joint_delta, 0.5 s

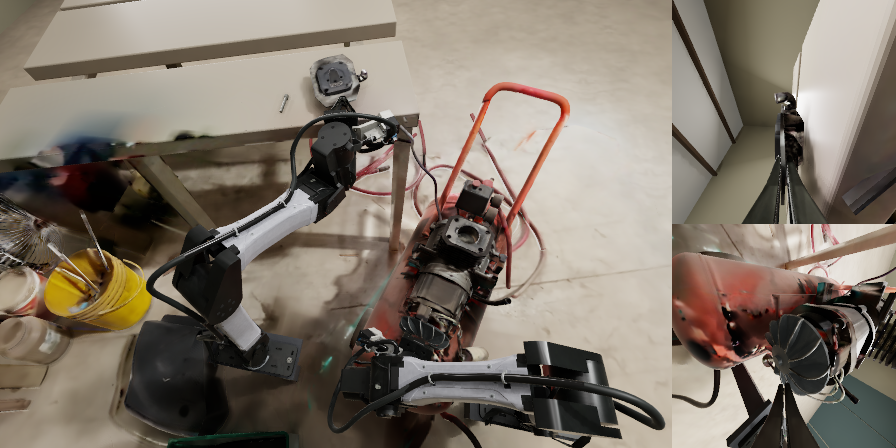R joints 95 101 65 -71 35 27, 73 -63 535, 59 -20 -79, 76 -22 62, 0. L joints -29 96 74 26 -38 91, 490 159 826, 98 16 6, 7 -2 -100, 4. Camera -86 8 1343, 47 18 -87, 20 -98 -9

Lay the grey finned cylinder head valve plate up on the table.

R497497497501506497500 L495487486503497498520
